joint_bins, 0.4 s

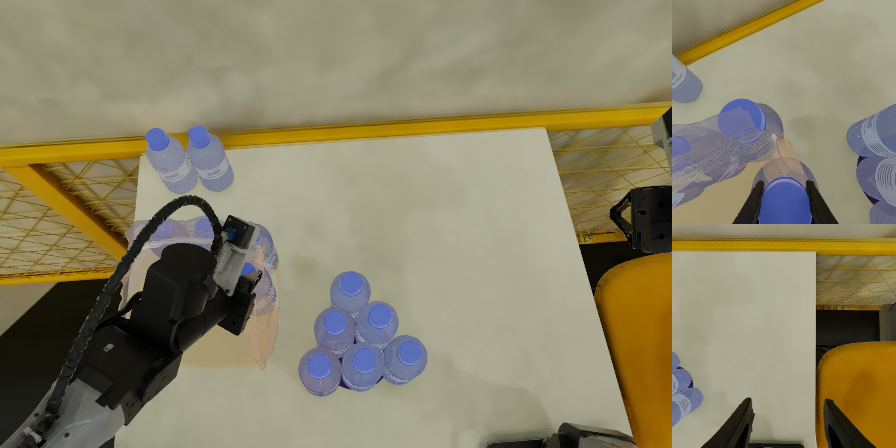R joints -13 77 97 -84 -6 -11, 273 -353 307, 46 0 -89, 0 -100 0, 51. L joints -33 68 44 -21 0 0, 286 125 150, 59 -39 -71, -55 -84 0, 30. Camera 68 14 821, 39 -3 -92, -7 -100 0

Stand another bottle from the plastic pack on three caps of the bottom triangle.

128 128 128 128 128 128 142 128 118 139 119 129 128 0
